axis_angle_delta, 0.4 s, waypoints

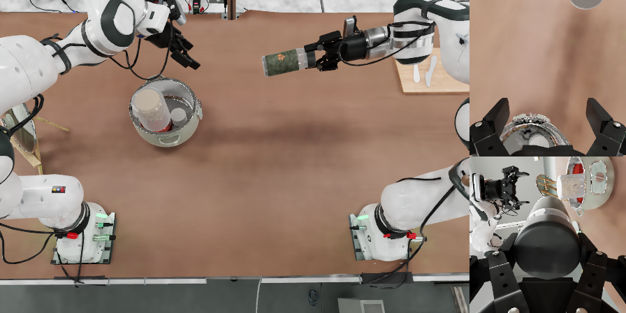R 443 -228 362, -10 98 -19, -8 -19 -98, 66. L 440 120 364, 5 -60 -80, -94 -30 16, 88. Camera -223 -5 1148, 39 0 -92, 0 -100 0

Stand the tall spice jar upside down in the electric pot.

right position: 6.0 3.0 -1.0; rotation: 0.99 0.13 -0.04 24.8; gripper: 2.6
left position: 3.5 -5.9 4.7; rotation: -0.88 0.34 0.34 26.4; gripper: 8.8
